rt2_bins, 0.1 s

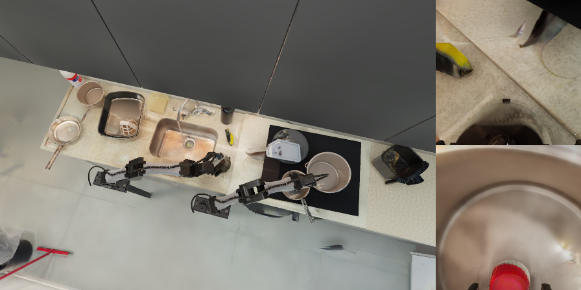R 230 -745 46, 13 -24 -96, -95 -30 -5, 43. L 257 -299 110, 60 -56 -57, -69 -73 0, 90. Camera -70 -366 1477, 29 7 -95, 24 -97 0

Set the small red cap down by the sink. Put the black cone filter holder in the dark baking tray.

0 128 128 127 128 128 128 156 129 127 127 128 129 128 30
